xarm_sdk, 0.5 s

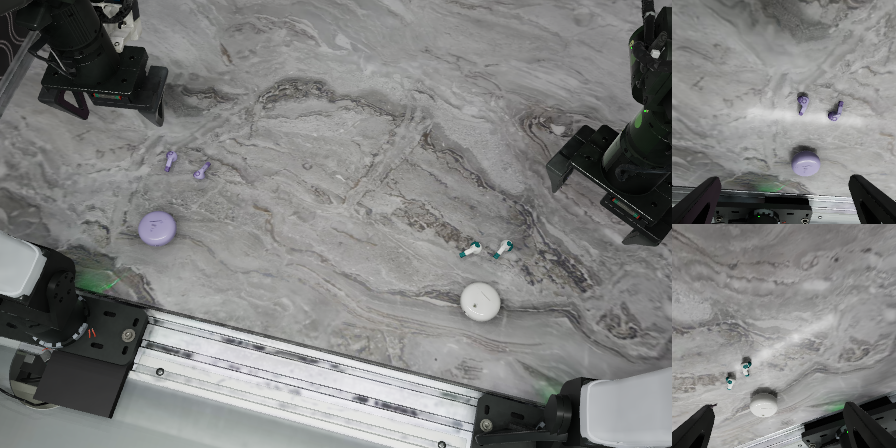R 249 -283 123, -2 0 -100, -50 -86 1, 89. L 240 289 130, -1 0 -100, 12 -99 -1, 90. Camera -97 -71 723, 39 10 -91, 24 -97 -1
right.set_servo_cartesian([248.9, -283.4, 122.6, 179.3, 0.9, -30.2])
right.set_gripper_position(842)
left.set_servo_cartesian([240.4, 289.0, 129.6, -179.7, 0.5, 7.2])
left.set_gripper_position(843)

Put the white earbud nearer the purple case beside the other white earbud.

right.set_servo_cartesian([250.2, -282.8, 130.5, 180.0, 0.4, -28.4])
right.set_gripper_position(850)
left.set_servo_cartesian([240.2, 288.9, 129.5, -179.7, 0.5, 7.2])
left.set_gripper_position(849)
